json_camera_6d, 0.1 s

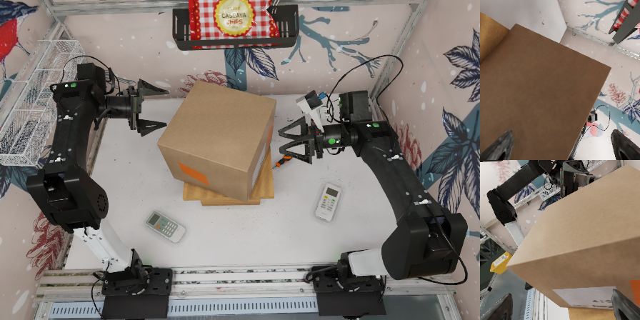R 109 -48 693, -98 8 16, 9 -50 86, 92. L -212 -142 766, 90 -5 44, 20 -84 -50, 92. Camera 899, -3 -52 -86
{"right": {"position": [0.109, -0.048, 0.693], "rotation": [-0.150, -0.863, -0.482, 0.094, -0.498, 0.862], "gripper": 0.092}, "left": {"position": [-0.212, -0.142, 0.766], "rotation": [-0.397, -0.540, 0.742, 0.201, -0.840, -0.504], "gripper": 0.092}}

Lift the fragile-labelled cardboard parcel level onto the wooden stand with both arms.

{"done": true}
